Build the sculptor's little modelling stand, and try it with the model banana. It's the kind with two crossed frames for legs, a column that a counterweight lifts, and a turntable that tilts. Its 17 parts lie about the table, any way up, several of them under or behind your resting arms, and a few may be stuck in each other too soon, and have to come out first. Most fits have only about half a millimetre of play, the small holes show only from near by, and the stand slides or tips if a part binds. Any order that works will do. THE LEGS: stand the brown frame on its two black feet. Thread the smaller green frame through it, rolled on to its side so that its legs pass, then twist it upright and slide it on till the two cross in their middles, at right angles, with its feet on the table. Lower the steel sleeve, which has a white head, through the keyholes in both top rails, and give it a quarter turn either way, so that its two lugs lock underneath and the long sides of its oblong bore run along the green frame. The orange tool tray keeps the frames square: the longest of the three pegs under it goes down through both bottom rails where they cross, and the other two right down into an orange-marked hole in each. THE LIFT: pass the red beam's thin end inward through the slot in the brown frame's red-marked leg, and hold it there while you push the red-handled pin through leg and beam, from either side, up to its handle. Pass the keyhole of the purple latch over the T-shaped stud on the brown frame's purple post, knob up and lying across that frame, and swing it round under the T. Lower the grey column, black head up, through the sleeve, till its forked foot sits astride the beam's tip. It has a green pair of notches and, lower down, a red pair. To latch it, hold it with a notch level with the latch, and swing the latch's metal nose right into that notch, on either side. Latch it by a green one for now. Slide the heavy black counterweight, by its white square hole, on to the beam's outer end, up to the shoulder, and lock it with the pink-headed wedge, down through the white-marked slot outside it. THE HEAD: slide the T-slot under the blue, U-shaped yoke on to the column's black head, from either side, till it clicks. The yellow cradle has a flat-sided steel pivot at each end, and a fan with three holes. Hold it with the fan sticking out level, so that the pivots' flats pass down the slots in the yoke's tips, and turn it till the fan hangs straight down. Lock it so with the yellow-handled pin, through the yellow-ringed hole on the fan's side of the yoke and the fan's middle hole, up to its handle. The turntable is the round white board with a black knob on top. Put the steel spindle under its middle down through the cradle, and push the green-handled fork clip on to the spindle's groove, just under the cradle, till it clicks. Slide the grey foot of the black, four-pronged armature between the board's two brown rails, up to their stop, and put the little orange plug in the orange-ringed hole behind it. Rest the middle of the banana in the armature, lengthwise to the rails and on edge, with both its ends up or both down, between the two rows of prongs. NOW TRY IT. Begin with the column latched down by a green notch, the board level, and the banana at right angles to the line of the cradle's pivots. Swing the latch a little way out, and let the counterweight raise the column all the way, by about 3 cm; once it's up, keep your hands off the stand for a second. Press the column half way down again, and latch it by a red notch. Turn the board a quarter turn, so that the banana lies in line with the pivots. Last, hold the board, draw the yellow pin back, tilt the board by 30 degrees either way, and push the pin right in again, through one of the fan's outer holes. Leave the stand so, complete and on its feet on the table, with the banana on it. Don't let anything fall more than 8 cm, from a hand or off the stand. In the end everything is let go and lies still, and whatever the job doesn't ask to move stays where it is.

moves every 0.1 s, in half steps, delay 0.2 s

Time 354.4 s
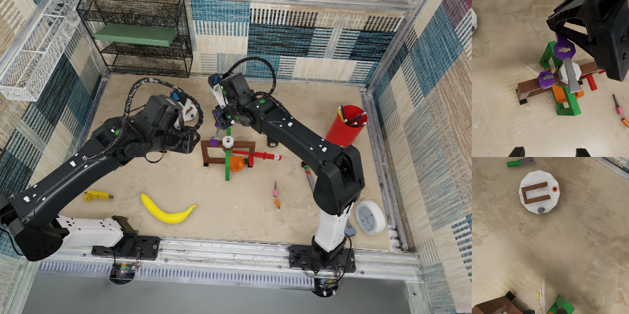C560 R490681393458572556579499561013 L474668361541573555591475466033

R468528480498484504490
R468528478498484504490
R468526480498486506490
R470528478496486506490
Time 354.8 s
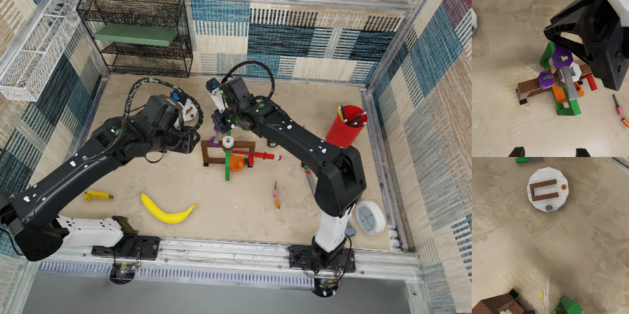C560 R489684391456571554576498565013 L474668361541573555591475466033

R473522484496488506490
R473516486496488506490
R475514488498490506490
R477514488496490504490
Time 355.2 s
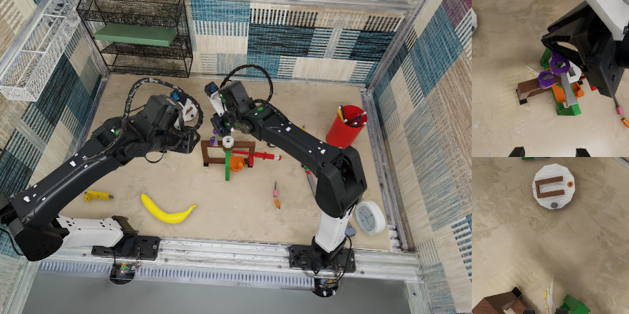C560 R488686390454571553575498566013 L474668361541573555591475466033

R477516488496490504490
R477514488496492504490
R479514490496492504490
R487516493496496502490
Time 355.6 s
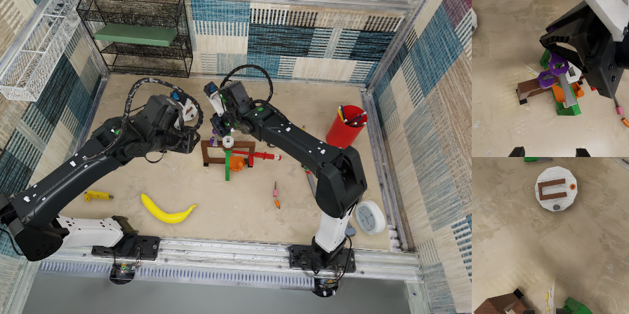C560 R487685390453570553574499568013 L474668361541573555591475466033

R494514498
R498512500
R498510502
R500510502
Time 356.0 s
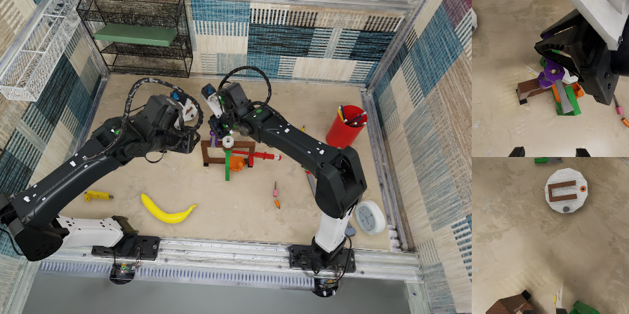C560 R485686388450570551572501570013 L474668361541573555591475466033

R500510502
R500510500
R500510500
R500508500
R500506500
hold
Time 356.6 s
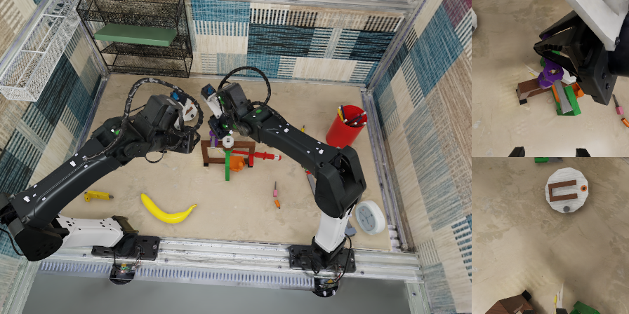C560 R485687388450570551572501570013 L474668361541573555591475466033

hold
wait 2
R502504500502500500490
R500508500504500502490
R500510502506498504490
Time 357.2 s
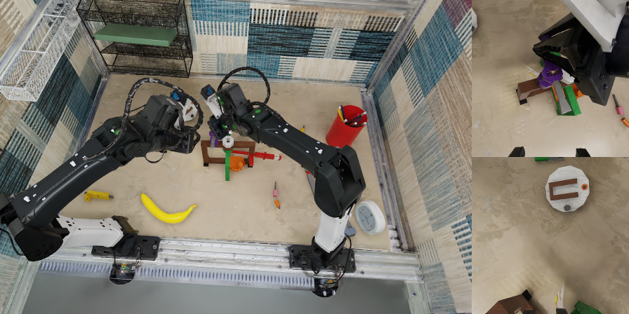C560 R485687388450570550572501570013 L474668361541573555591475466033

R498504502508498505490
R496496506511498507490
R496490506513498509490
R498488504511498507490
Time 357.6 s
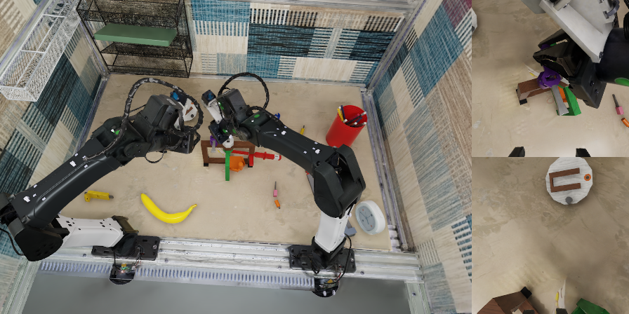C560 R485692388450571550572501570013 L474668361541573555591475466033

R502488500508498503490
R502488498
R502488498
R502490498
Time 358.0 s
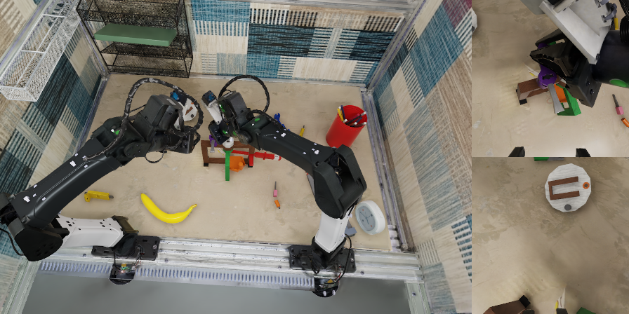C560 R484693388448568553572501570013 L474668361541573555591475466033

R502488498
R502490500
R502490498
R502490500
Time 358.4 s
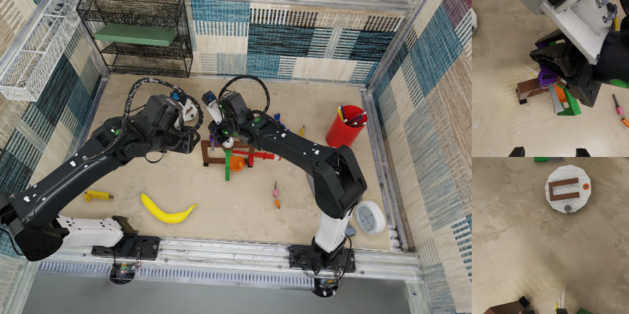C560 R484692388448567553572500570013 L474668361541573555591475466033

R502490500
R502490500
R502490500
R502490500
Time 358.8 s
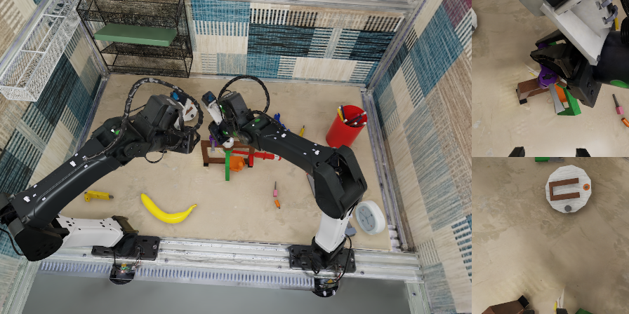C560 R484692388448567553571499570013 L474668360541573555591475466033

R502494500
hold
hold
hold
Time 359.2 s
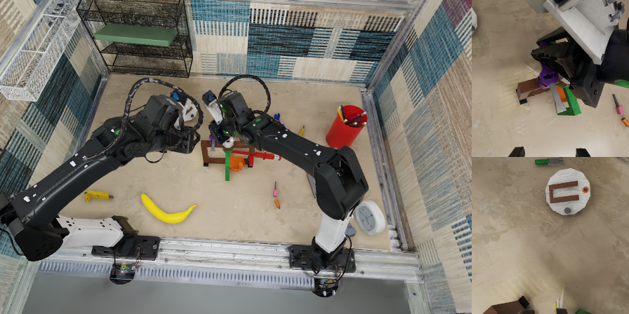C560 R485691388448566553571499570013 L474668360541573555591475466033

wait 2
R502502502
R502510502
R502514502
R502514502
R498514504
R500518504
R500524504
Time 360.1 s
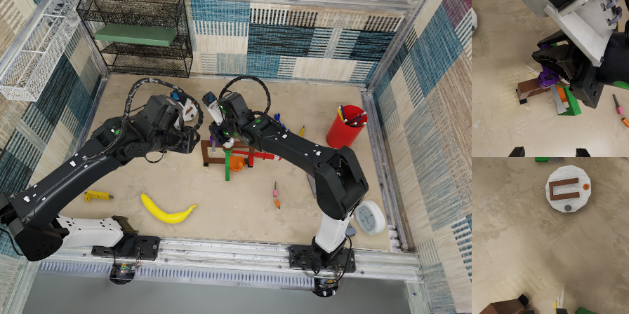C560 R485692388448567553571499570013 L474668361541573555591475467033

R502524502
R500520502
R500516502
R500516502
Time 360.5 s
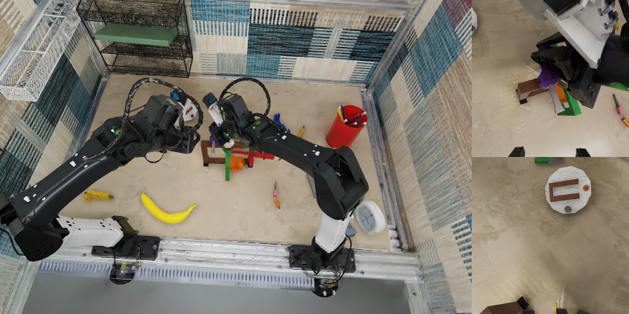C560 R485693388447566554571499570013 L474668361541573555591475467033

R502516502
R502516502
R500514502
R500512502
R500512500
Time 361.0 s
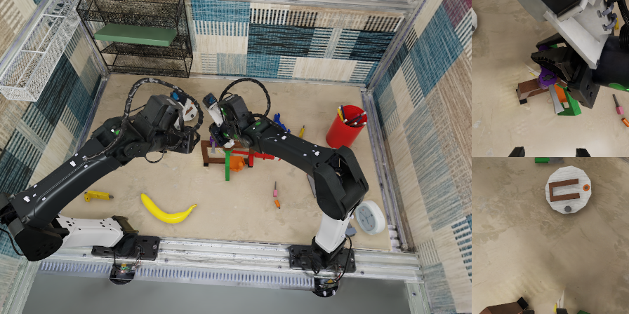C560 R485694388447565554571499570013 L474668361541573555591475467033

R500512500
R498512500
R498512500
R498508500
R500504500
hold
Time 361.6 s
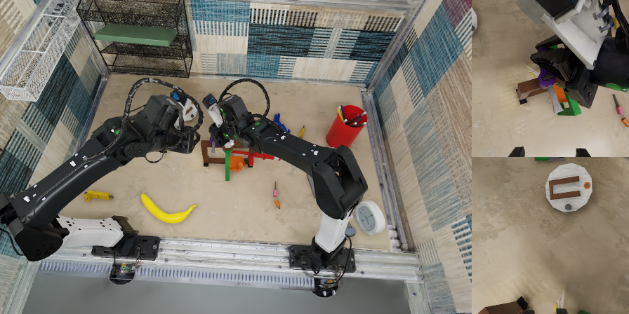C560 R485695388447566554571499570013 L474668361541573555591475467033

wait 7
R498502500498494500490
R498502500498488500490
R494500498498480500490
R492500499500476498490
R492500497500474498490
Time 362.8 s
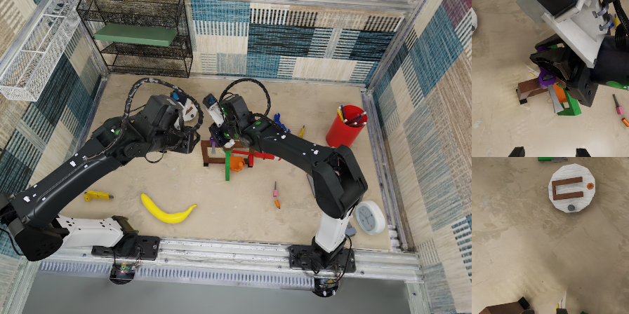C560 R484695388445566551569501572013 L474668361541573555591475467033

R492500497502472496490
R492500497502472496490
R492500495502470496490
R492500495502470496490
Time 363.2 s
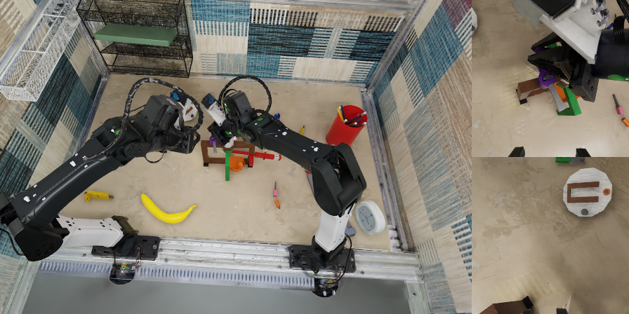C560 R483695388439566544560502580013 L474668361541573555591475467033

R492500495502470498490
R492498495504470498490
R491498493504470498490
R491498493504470496490
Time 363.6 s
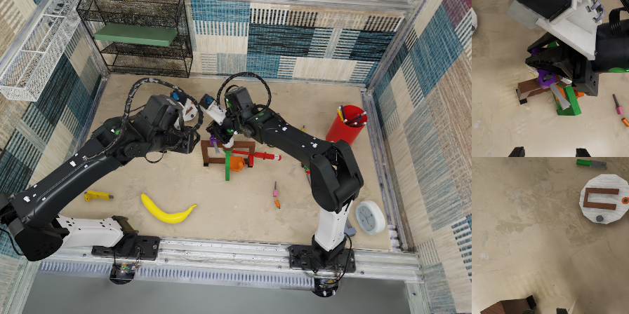C560 R482695387433566534548502588013 L474668361541573555591475467033

R491500493504468496490
R491498493502468498490
R491498491504466498490
R493498491504468498490
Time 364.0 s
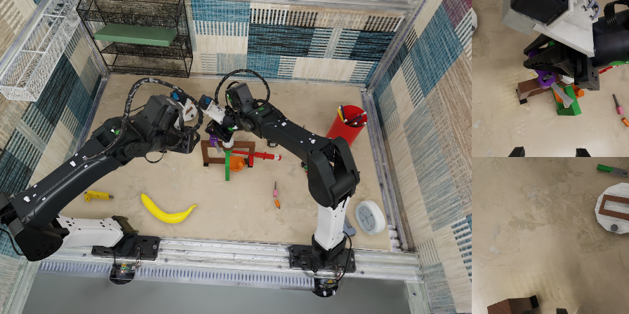C560 R481695386429566525534502594013 L474668361541573555591475467033

R493498491504468498490
R493498491504470498490
R493498491504470498490
R495498490504472500490
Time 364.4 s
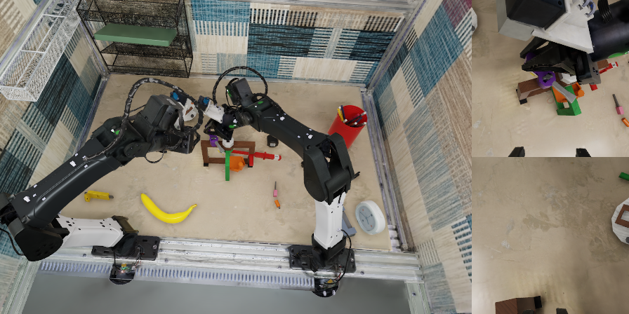C560 R479695385426566513520502598013 L474668361541573555591475467033

R495498490504472500490
R495498490504474500490
R495498492504474498490
R497498492504476500490
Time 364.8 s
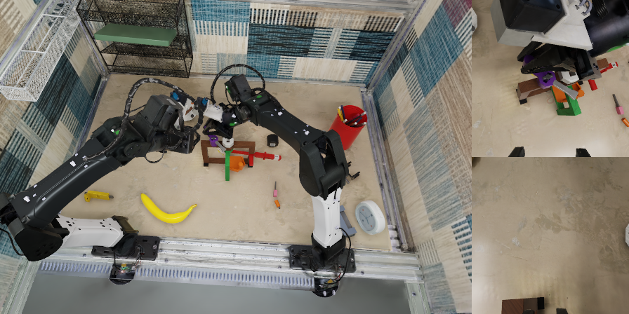C560 R479695384425566504507502600013 L474668361541573555591475467033

R497498492504478500490
R497496492504478500490
R497498492502478500490
R497498492502480500490
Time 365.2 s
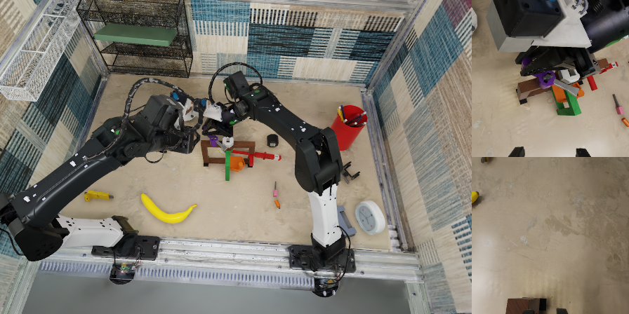C560 R478695383425566496496502600013 L474668361541573555591475467033

R499496492504480500490
R499496492504482500490
R499496492504482500490
R499496492502482500490
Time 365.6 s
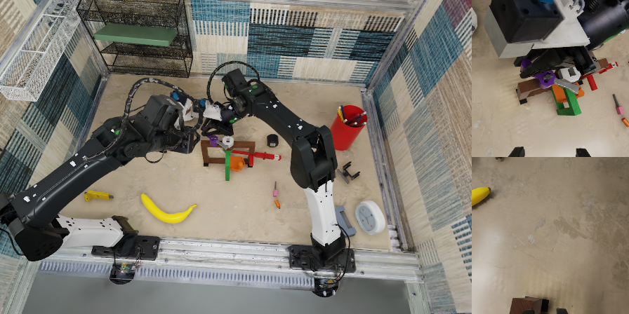C560 R477695382425566489487502599013 L474668361541573555591475467033

R499496492502482500490
R500496494502484500490
R500496494502484502490
R500496494502484502490
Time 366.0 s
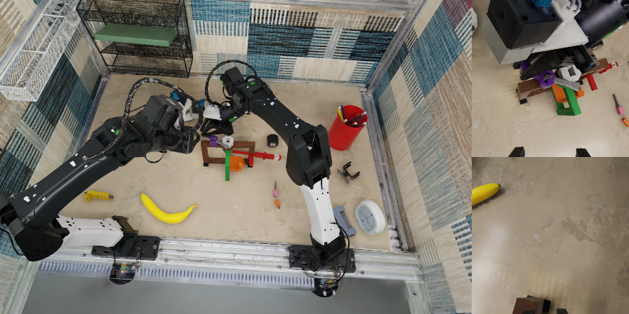C560 R477695382427566483479502598013 L474668361541573555591475467033

R499496492502484502490
R500496494504488502490
R502496496504492502490
R502496498502494500490
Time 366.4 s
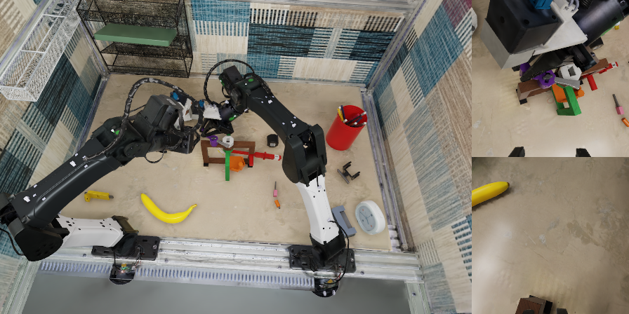C560 R477695381428566478473502596013 L474668361541573555591475467033

R502496498
hold
R502496498
hold
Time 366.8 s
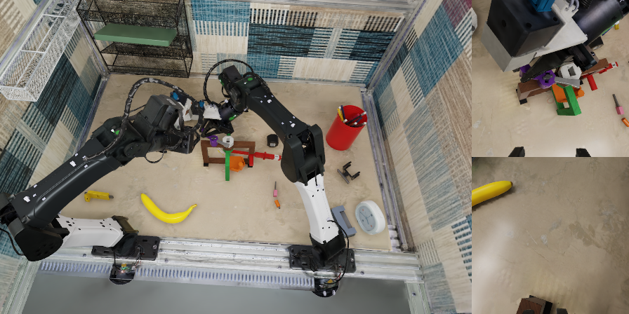C560 R477695381428566477470501595013 L474668361541573555591475467033

hold
hold
hold
R502498500500500500521
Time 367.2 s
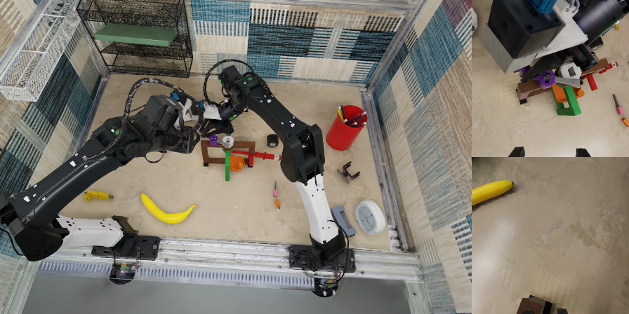C560 R477695381428566476470501595013 L474668361541573555591475467033

R502498500500500500521
R502498502500502500518
hold
hold
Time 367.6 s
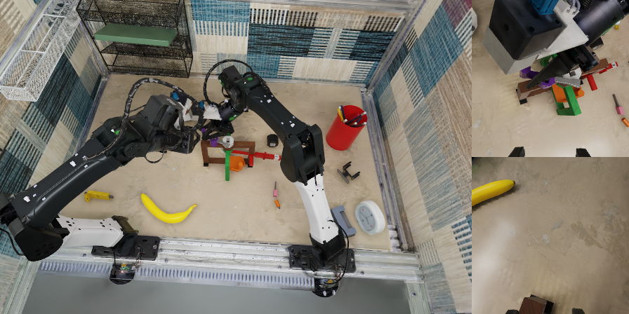C560 R477695380429566476469501595033 L474668361541573555591475467033

R500498502
R508490505
R517484507
R537464513
R553444516
R543454511
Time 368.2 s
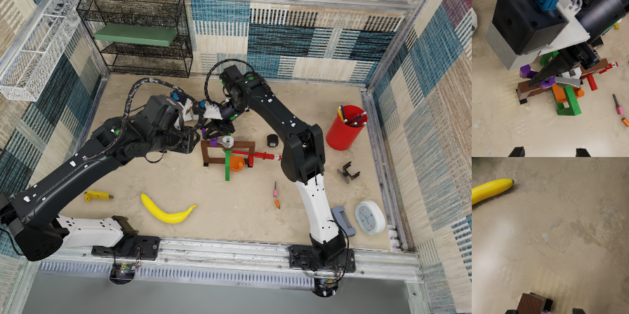C560 R479694381429566477470502595034 L474668361541573555591475467033

R526482496494496498500
R509510481490494497500
R496516480490494499500
R495510482492494501500
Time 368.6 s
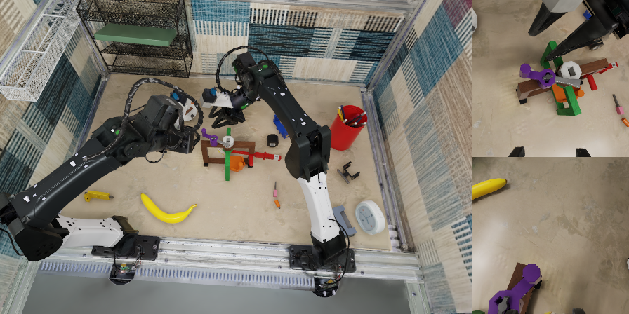C560 R485686386427566481473498596034 L474668361541573555591475467033

R495508484494496500500
R493506487494496500500
R493506489
R493502493
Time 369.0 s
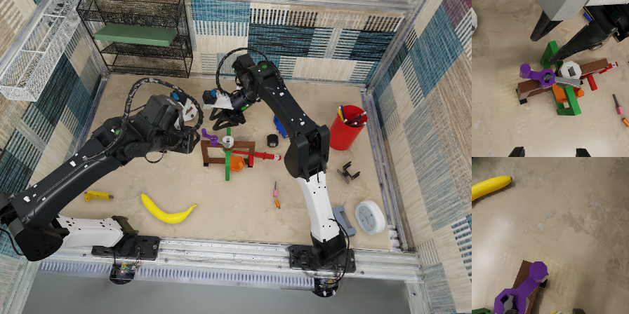C560 R486687385428566479472500596034 L474668361541573555591475467033

R496498496
hold
hold
hold
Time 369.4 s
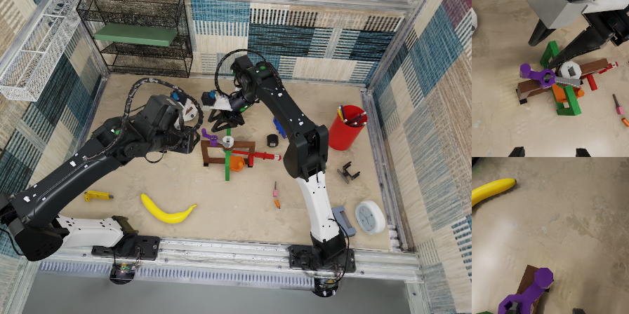C560 R485688384428566477470501595034 L474668361541573555591475467033

R527502512495512492514
R554502524493526485514
R579506532488538477507
R598496540490546471500
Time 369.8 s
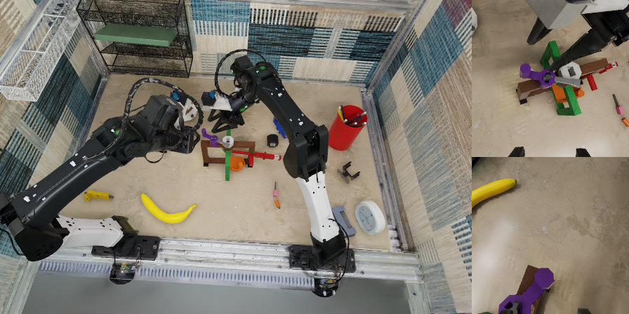C560 R485689383429566476471503596044 L474668361541573555591475467033

R604476542498548470500
R601468536500548470500
R600474524498550470500
R600484522495550468500
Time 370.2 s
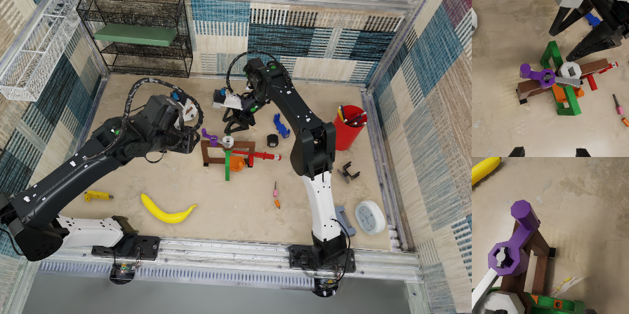C560 R497693388434572481491516598047 L474668361541573555591475467033

R602492520493552468500
R602492522495552468500
R604496516495552468500
R601496512497552468500
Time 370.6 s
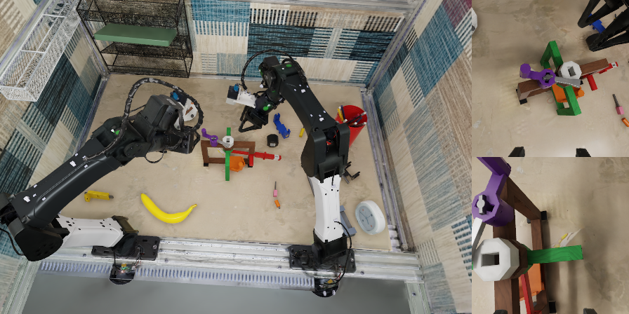C560 R510694389441580489515525596047 L474668361541573555591475467033

R601498508499552468500
R601500506499552468500
R601504504501552468500
R600508502501552468500
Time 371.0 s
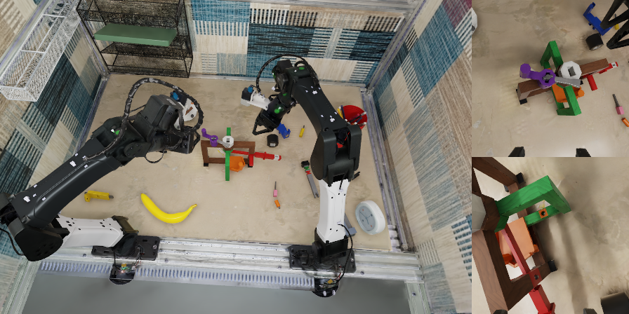C560 R523698389451587493539529587047 L474668361541573555591475467033

R600514498501554468500
R600516496503554468500
R600518494503554468500
R600518494505552467500
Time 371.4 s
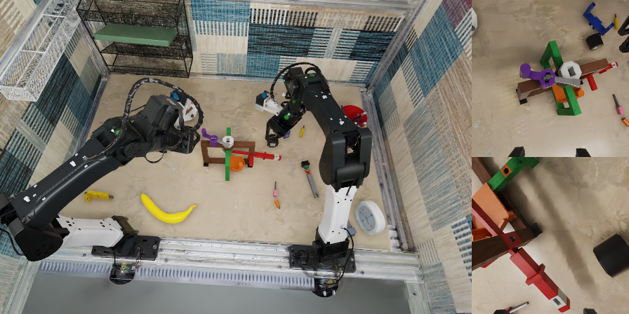C560 R535704386463593496562528573047 L474668361541573555591475467033

R577504504508540473500
R578506502510540473500
R582510497510542473500
R574506496510536475500
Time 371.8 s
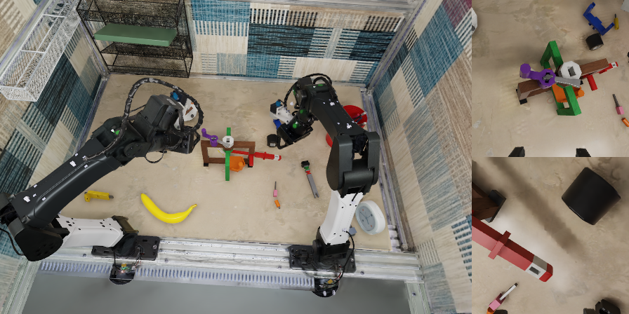C560 R546710382474596498579523557047 L474668361541573555591475467033

R576504498510536475500
R572504500512534475500
R574506494510534475500
R560496501510528479500
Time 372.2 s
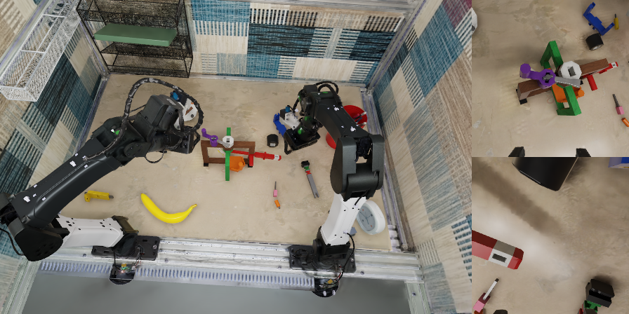C560 R554715379482598498588517544047 L474668361541573555591475467033

R552490504513524481500
R548488504513522481500
R550490500513522481500
R548490502511520483500
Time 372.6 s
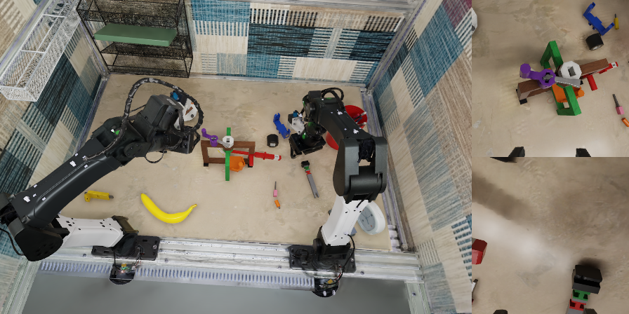C560 R560719377488599499593512534047 L474668361541573555591475467033

R546488504511518483500
R543486505511516485500
R542486503511516485500
R540486501511516485500
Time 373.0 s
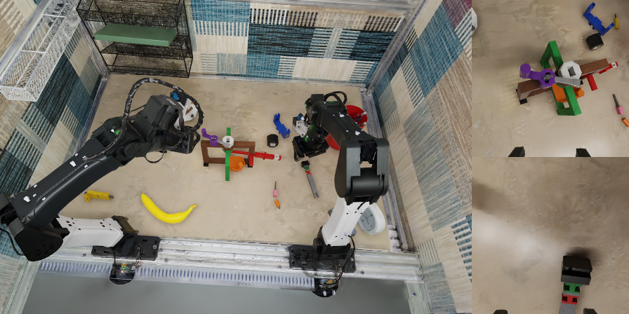C560 R563721375492600498596508528047 L474668361541573555591475467033

R538484503513514485500
R535482507513512487500
R531480510513508487500
R529478512511508489500
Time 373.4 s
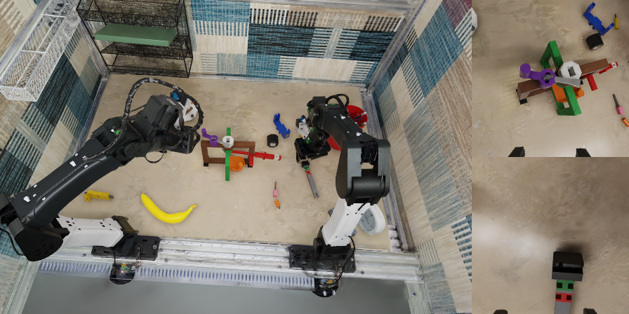C560 R565722374494600498597506523047 L474668361541573555591475467033

R527478510511506489500
R527478510511506489500
R525478510511506489500
R521482508509506491500
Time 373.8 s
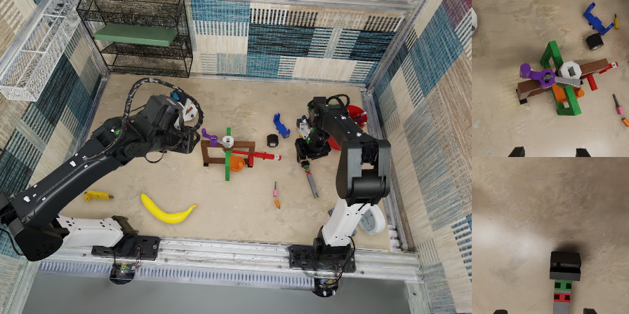C560 R566722374494600499597506523047 L474668361541573555591475467033

R514490505506504494500
R508498501
hold
hold
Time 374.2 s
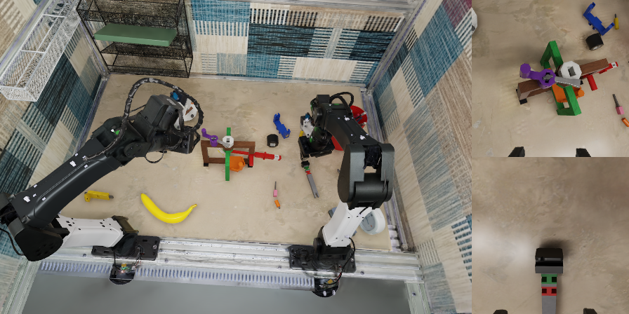C560 R568719375498600503598501520047 L474668361541573555591475467033

R500528500
R500548502
R500550502
R499550508
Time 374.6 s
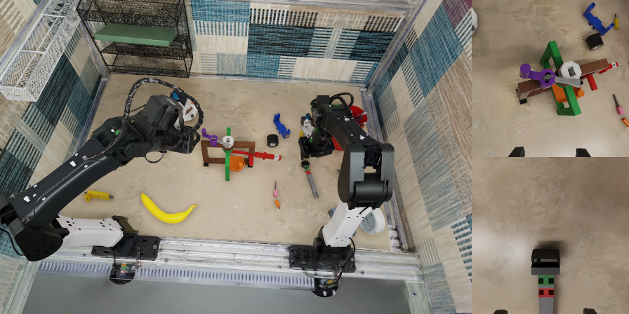C560 R569721375499600503598500520047 L474668361541573555591475467033

R497550512
R497552508
R496548506
R496540504
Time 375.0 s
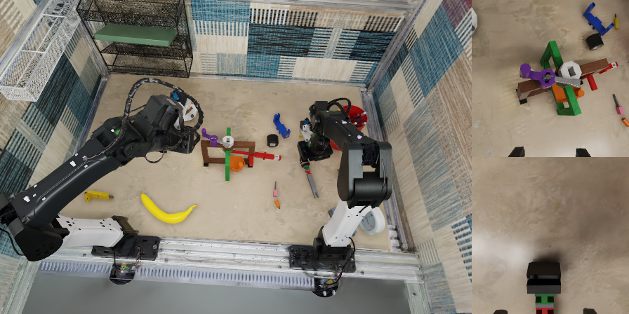C560 R569726375499600505598500520047 L474668361541573555591475467033

R496536504
R496534502
R496536500
R496536500
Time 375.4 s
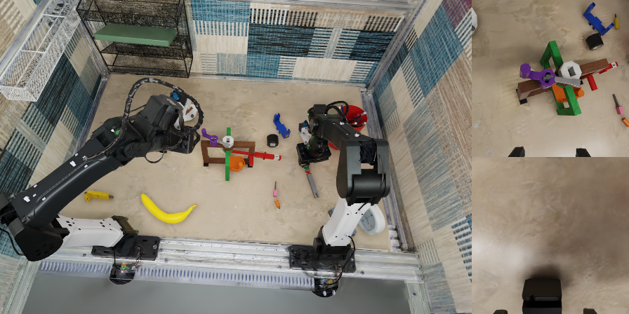C560 R569730376499600505598500520047 L474668361541573555591475467033

R496534498
R496528498
R496524498
R496520496
